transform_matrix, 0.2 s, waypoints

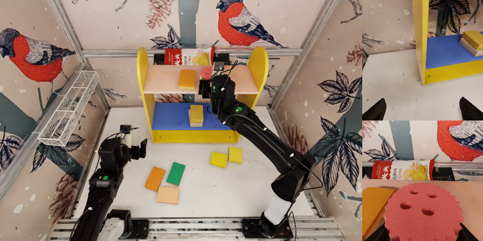R 479 -75 439, 99 -1 -14, -1 -100 0, 78. L 306 261 257, 91 -19 -37, -20 -98 1, 93. Camera -122 57 898, 64 0 -77, 0 -100 -1
right matrix: 0.144 -0.006 0.990 0.479 -0.005 -1.000 -0.006 -0.075 0.990 -0.004 -0.144 0.439; gripper: 0.078
left matrix: 0.360 -0.203 0.911 0.306 -0.068 -0.979 -0.191 0.261 0.930 0.007 -0.367 0.257; gripper: 0.093

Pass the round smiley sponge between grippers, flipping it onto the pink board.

right matrix: 0.155 -0.005 0.988 0.481 0.003 -1.000 -0.006 -0.075 0.988 0.003 -0.155 0.434; gripper: 0.075
left matrix: 0.360 -0.204 0.911 0.306 -0.070 -0.979 -0.191 0.261 0.930 0.005 -0.367 0.257; gripper: 0.094
